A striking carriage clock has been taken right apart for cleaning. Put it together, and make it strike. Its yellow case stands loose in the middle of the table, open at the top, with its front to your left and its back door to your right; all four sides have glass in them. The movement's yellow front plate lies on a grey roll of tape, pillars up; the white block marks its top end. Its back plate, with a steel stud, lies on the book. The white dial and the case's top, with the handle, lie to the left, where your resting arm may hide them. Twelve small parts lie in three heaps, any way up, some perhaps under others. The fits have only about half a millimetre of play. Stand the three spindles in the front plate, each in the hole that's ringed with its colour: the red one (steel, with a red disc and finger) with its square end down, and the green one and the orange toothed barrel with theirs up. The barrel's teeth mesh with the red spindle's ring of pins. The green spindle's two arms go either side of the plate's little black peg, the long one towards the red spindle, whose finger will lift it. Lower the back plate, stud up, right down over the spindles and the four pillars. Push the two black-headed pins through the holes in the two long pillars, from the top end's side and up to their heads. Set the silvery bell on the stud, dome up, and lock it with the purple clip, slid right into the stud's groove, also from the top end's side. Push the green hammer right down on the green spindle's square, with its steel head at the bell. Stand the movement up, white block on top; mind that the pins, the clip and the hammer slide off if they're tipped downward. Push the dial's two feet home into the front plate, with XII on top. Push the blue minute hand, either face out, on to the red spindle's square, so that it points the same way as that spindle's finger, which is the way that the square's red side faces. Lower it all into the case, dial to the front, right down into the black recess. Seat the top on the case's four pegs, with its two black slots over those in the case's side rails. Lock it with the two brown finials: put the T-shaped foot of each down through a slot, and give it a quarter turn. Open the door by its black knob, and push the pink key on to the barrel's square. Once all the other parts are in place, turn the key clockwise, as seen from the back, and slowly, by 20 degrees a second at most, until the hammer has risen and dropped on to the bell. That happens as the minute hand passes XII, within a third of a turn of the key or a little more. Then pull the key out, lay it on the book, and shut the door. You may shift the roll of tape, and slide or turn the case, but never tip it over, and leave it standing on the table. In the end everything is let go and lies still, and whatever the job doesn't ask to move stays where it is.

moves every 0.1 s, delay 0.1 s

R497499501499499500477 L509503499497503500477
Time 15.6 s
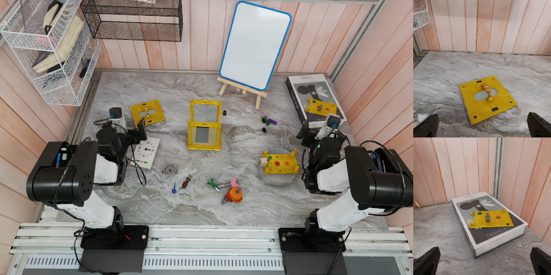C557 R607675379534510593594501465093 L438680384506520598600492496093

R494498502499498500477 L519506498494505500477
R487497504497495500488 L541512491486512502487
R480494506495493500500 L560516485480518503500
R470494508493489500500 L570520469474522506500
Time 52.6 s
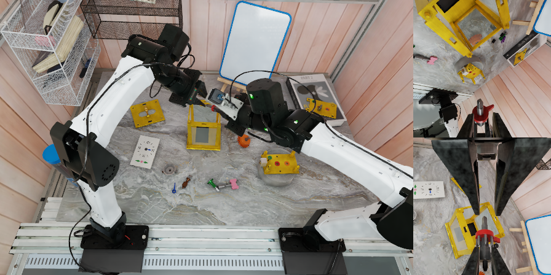C557 R514639364440551561543456579010 L503637370562578512542455579019

R498495500 L492490492
R499496500 L497495493497501499500
R499497500 L499497495
R499497500 L500497497
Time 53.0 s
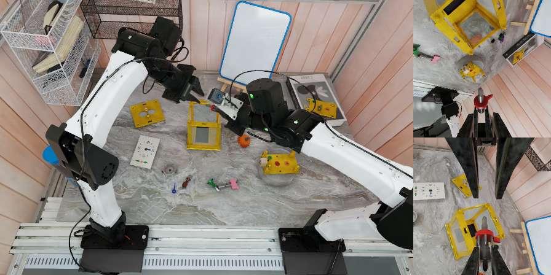C557 R513639364439551561543456579010 L500634369561578511542455579019

R500497500 L500496497
R500498500 L500496498
R500498501 L500496498
R500498500 L500496499
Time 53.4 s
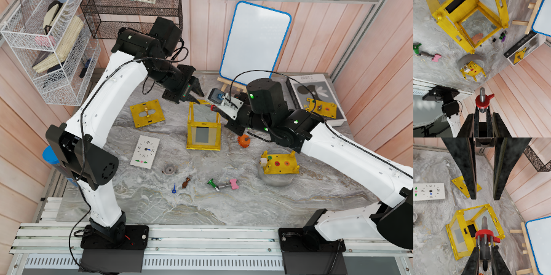C557 R513639364439550561543456579010 L500634368561578510542456579019

R500498500 L501497500
R500498500
R500498500
hold
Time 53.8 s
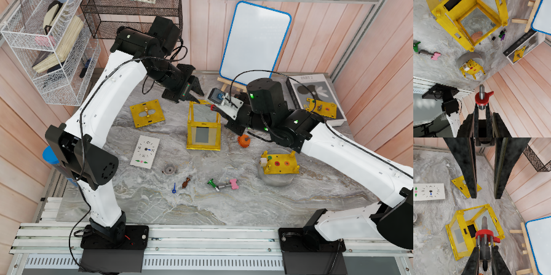C557 R513638364439550561543456579010 L500633368562577510542456579019

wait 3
R504501500499500498491
R507502499499500495491
R520509496498501486491
R533518492496501477491
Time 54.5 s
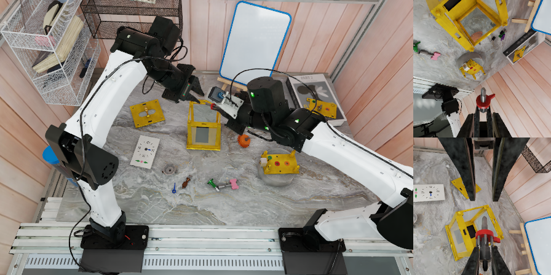C557 R514637364439551561542456579010 L500633368562577510542456579019

R555535488493500462491 L498496493504503502500
R574547485490498451491 L496493485507505505500
R585558481485495444491 L497492467522514513500
R589566476481491441491 L498491449536522520500
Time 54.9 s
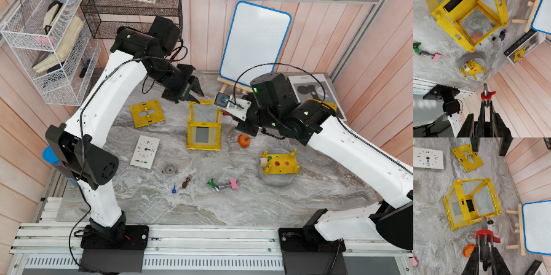C557 R526642362456569558530450581010 L500633367561579510545455577019

R588573474475487442491 L507497437551529526500
R586577472471484444491 L514501443561531527500
R584576471468481449491 L523517461566527527500
R583575468465479453491 L532526478568522525500
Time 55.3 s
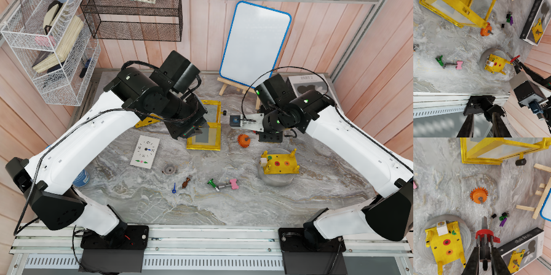C557 R549659359492591540501460592010 L504635340550583525576444533019

R567567468468481462491 L543534492567516520500
R549557470473482470491 L551533499566511515500
R530538475481486481491 L551525506559505508500
R519525479487490487491 L551517508552501503500
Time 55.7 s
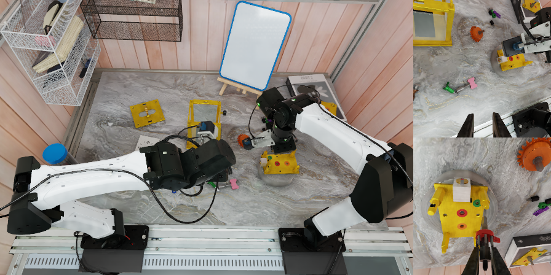C557 R565678354518597517480486597010 L518655326543572554590463477019

R514515484491494491491 L545510510543498498500
R513512484491496492491 L538506509536497496500
R513512483491497492491 L534504506530497495500
R514512483491497492491 L532505504526497495500
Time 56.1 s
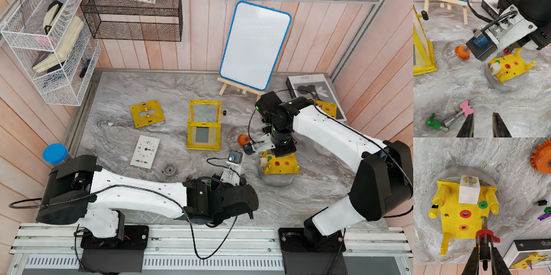C557 R566680354519597517476488596010 L532668326544550574590481460019

R514512482490497492491 L530509501523497496500
R514512482490497492491 L529513500521496497500
R512509484491497492491 L529516500520496497500
R509506487493498494491 L530516500519496497500
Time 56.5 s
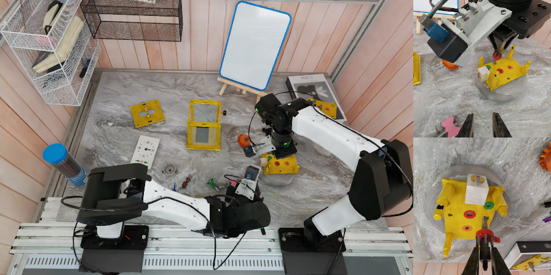C557 R568682352523597512474494596010 L544680325544535583589493455019

R506502492496499497491 L535515501518496496500
R503500495 L539514501517495494500
R501500498 L532508504514495493500
L521503506511495494500
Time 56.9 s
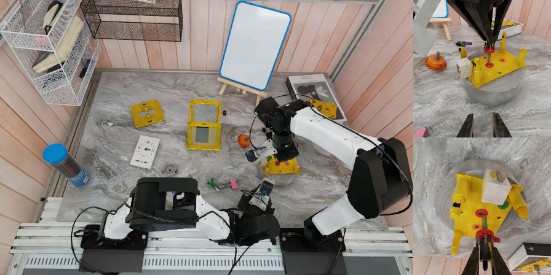C557 R570683350526596509473498596010 L555691325543525586589500455019

L508492505507495494500
L503485504505495494500
L499486502504496495500
L497490501503496497500
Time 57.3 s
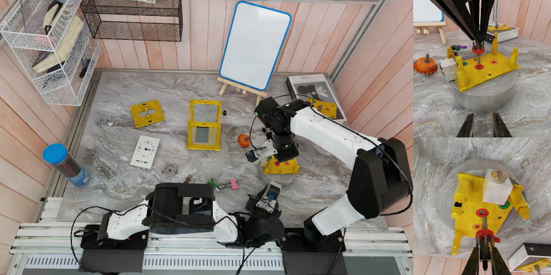C557 R570683350526596509473499596010 L560693326544519588590500456019

L495493501503496498500
L495494500502496498500
L496495501502497498500
L497497501
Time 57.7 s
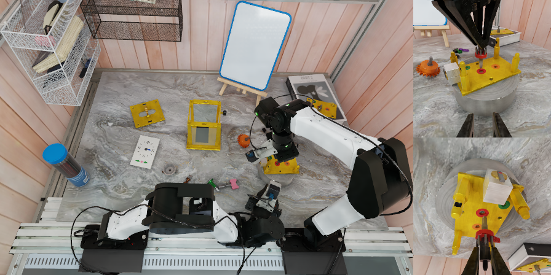C557 R570683350526596509473499596010 L559691326542517589591499458019

L498499500
hold
L499502499
L499503499
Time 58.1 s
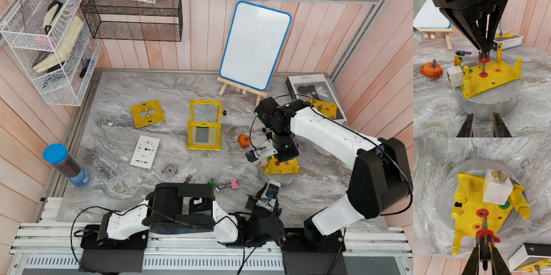C557 R570683350526596509473499596010 L559690327540515590591498459019

L499503499
L499503499
L499503499
L500503499
L500502499
hold
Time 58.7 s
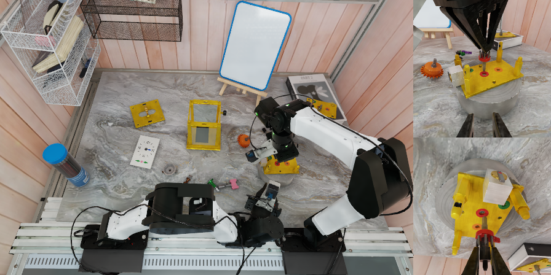C557 R569683350526596509473498596010 L558690327540516590591499459019

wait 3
R500500499500500499491
R499500498
R499501497500500498491
R499503496500500497491
R499503496500500497491
R500503498
R501502499
hold
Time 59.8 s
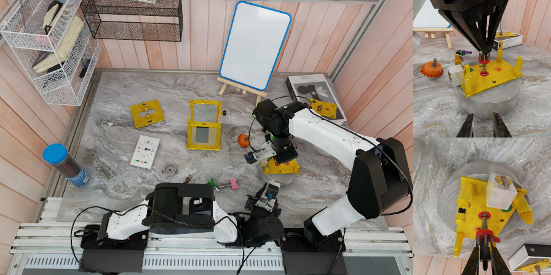C557 R569684349527596509472499596010 L558691327540516590591499459019

hold
hold
hold
hold
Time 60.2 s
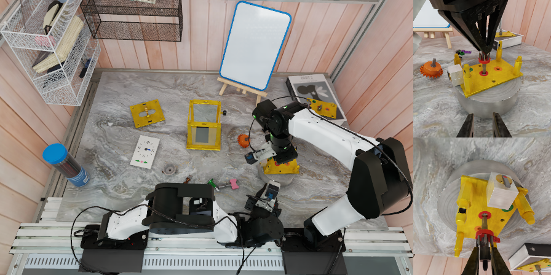C557 R569684349527596509473499596010 L559691327541516590591499459019

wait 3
R501502500
R502502501499501500491
R502504501
R501504501
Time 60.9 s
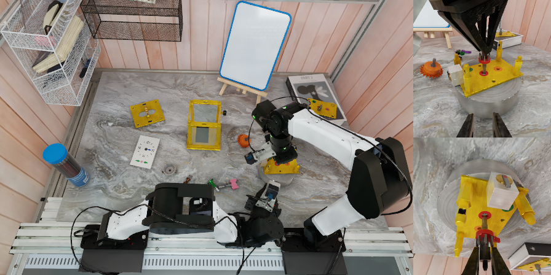C557 R569684349528596509473499596010 L559691327541516590591499459019

R501505501
R501505501
R501505501
R501504501
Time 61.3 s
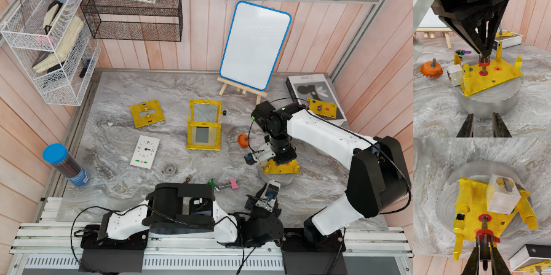C557 R569685349528596509473499596010 L559691327541516590591499459019

R501502501
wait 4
R501501500
R500502500
R500504500
R500507500
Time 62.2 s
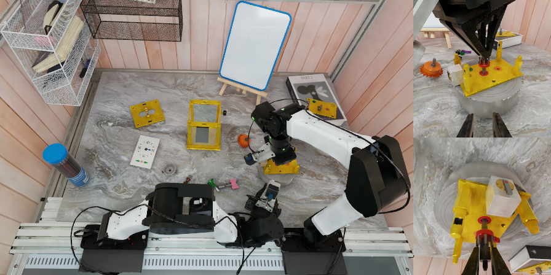C557 R569686349528596509473499596010 L559691327541516590591499459019

R500508499
R500509499
R500507500
R500505500
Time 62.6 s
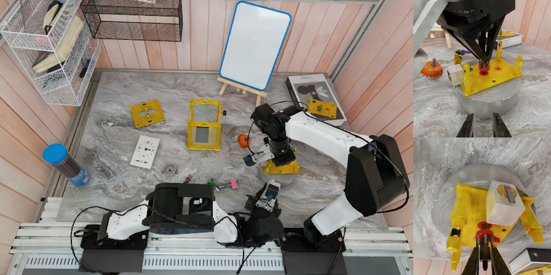C557 R569689349528596509473499596010 L559691327541516590591499459019

R500503500
hold
hold
hold
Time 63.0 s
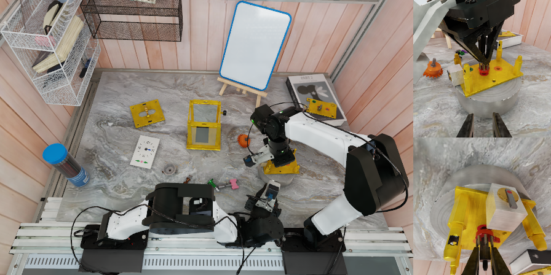C557 R569689349528596509473499596010 L559691327541516590591499459019

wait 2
R500502500
R500504500
R500505500
R500506500
R500504500
